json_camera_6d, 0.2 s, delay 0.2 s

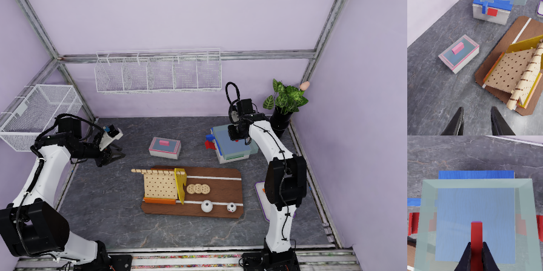R 145 -5 957, -14 18 97, 97 -18 17, 12. L -321 65 804, 62 11 78, 54 66 -53, 31. Camera 881, -1 -64 -77
{"right": {"position": [0.145, -0.005, 0.957], "rotation": [-0.203, -0.968, 0.148, 0.969, -0.177, 0.169], "gripper": 0.012}, "left": {"position": [-0.321, 0.065, 0.804], "rotation": [0.571, -0.746, -0.343, 0.541, 0.657, -0.525], "gripper": 0.031}}

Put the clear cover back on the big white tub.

{"right": {"position": [0.132, -0.054, 0.953], "rotation": [-0.186, -0.982, 0.037, 0.973, -0.178, 0.149], "gripper": 0.000}, "left": {"position": [-0.321, 0.065, 0.804], "rotation": [0.571, -0.746, -0.343, 0.541, 0.656, -0.526], "gripper": 0.032}}
